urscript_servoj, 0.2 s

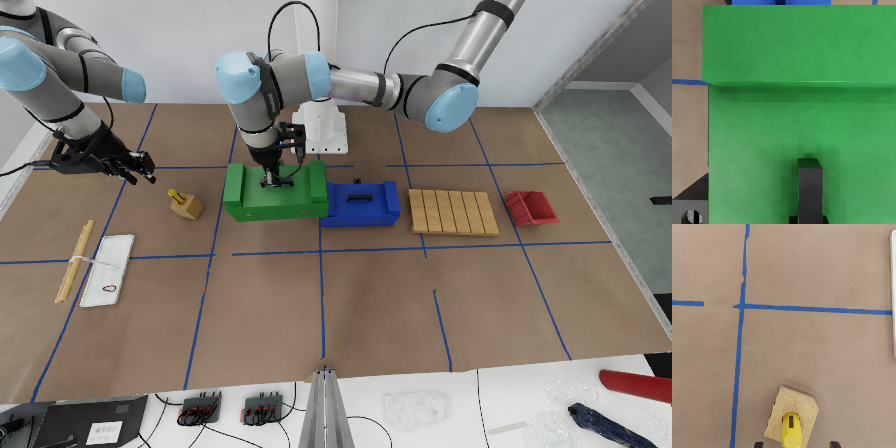R joints 65 -89 124 -99 127 33, 448 -502 256, 5 2 -100, 4 -100 -2, 48. L joints -33 -167 -75 -69 -113 -158, 466 -125 265, 0 1 -100, 100 4 0, 15. Camera 856 -3 807, -42 7 -91, 6 100 5
servoj([1.1417, -1.5510, 2.1727, -1.7226, 2.2250, 0.5807]) # right
rq_move(115) # right
servoj([-0.5811, -2.9147, -1.3110, -1.1991, -1.9749, -2.7645]) # left
rq_move(210) # left

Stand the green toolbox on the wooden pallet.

servoj([-0.6433, -2.7099, -1.5958, -1.1054, -2.0198, -2.6994]) # left
rq_move(255) # left
